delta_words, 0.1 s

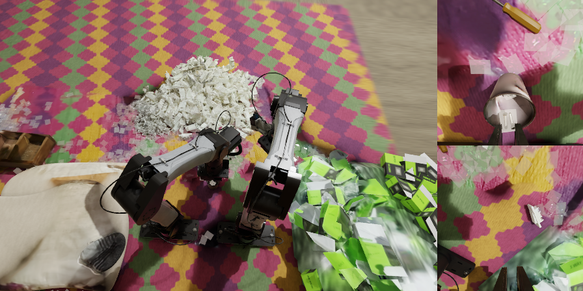R 194 734 407, 0 100 -1, 80 1 60, 11. L -1 828 349, 0 100 -1, 100 0 -4, 13. Camera 907, 2 86 51, 100 -2 0

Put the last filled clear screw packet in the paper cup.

R right 0 tipaway 0 close 1 L down 12 near 5 tipnear 1 close 4
